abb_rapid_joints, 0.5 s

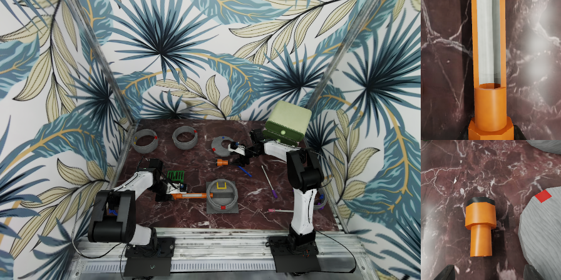R joints 14 122 82 -27 -46 -62, 419 -77 55, 7 76 -64, 100 -9 1, 60. L joints -1 85 40 -44 20 88, 218 238 27, -1 -35 -94, -100 1 0, 32. Camera -99 68 890, 61 -2 -79, -1 -100 2
T_ROB_R: MoveAbsJ [14.0,122.3,82.0,-27.0,-46.1,-61.6], vmax, fine, tool0;
T_ROB_R: g_MoveTo 59.5;
T_ROB_L: MoveAbsJ [-1.5,84.7,40.4,-43.6,19.9,87.8], vmax, fine, tool0;
T_ROB_L: g_MoveTo 31.9;

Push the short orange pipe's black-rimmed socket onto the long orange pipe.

T_ROB_R: g_MoveTo 59.4;
T_ROB_L: MoveAbsJ [-6.0,84.5,40.1,-41.8,19.7,82.6], vmax, fine, tool0;
T_ROB_L: g_MoveTo 0.0;
